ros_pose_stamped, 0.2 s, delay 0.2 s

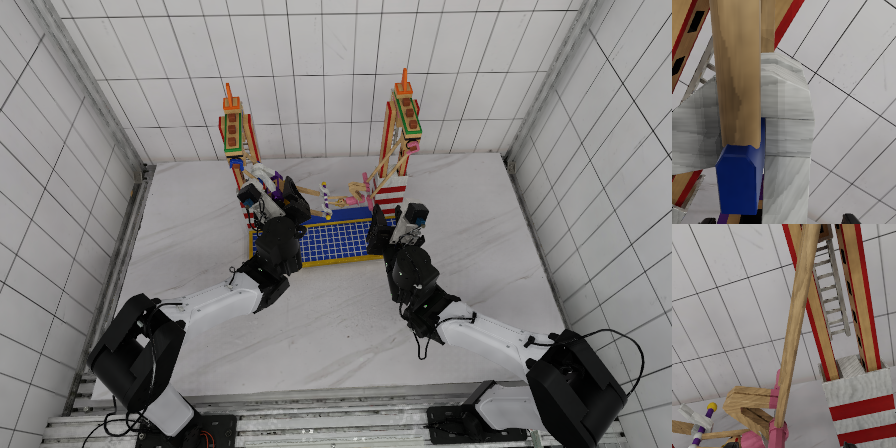R 375 -128 261, 100 8 1, 8 -95 -29, 47. L 439 99 269, 99 12 2, 9 -84 54, 53. Camera -99 -2 933, 55 -2 -83, -4 -100 0
right_pose: {position: {x: 0.3753, y: -0.1278, z: 0.2607}, orientation: {x: -0.699, y: 0.075, z: -0.698, w: 0.134}}
right_gripper: {position: 0.0471}
left_pose: {position: {x: 0.4385, y: 0.0990, z: 0.2695}, orientation: {x: 0.660, y: 0.237, z: 0.695, w: 0.160}}
left_gripper: {position: 0.0529}

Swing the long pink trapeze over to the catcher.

right_gripper: {position: 0.0477}
left_pose: {position: {x: 0.4377, y: 0.1113, z: 0.2568}, orientation: {x: 0.679, y: 0.183, z: 0.702, w: 0.112}}
left_gripper: {position: 0.0537}
